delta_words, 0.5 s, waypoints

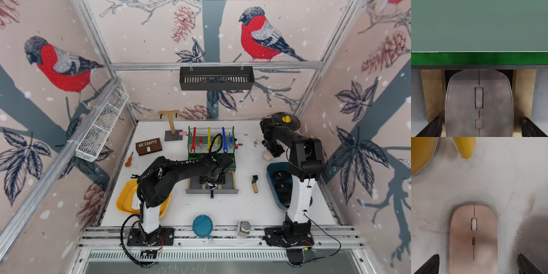R 397 796 581, 43 89 15, 40 -4 -92, 77. L 27 815 403, 1 97 23, 100 -1 -2, 79. Camera 848, -1 75 66, 100 1 0

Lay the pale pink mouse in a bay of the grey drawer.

R left 2 down 31 away 5 tipaway 1 open 1 L left 5 up 39 near 4 tipaway 15 ccw 1 tipright 1 open 1
